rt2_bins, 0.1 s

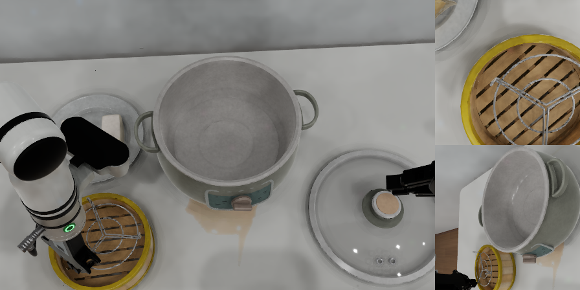R 297 -221 240, 23 78 -59, -7 -59 -81, 16. L 280 228 99, -15 10 -98, -65 -76 2, 4. Camera 112 37 796, 44 -5 -90, -12 -99 0

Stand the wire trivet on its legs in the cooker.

0 128 128 128 128 128 128 194 130 122 135 118 122 124 255
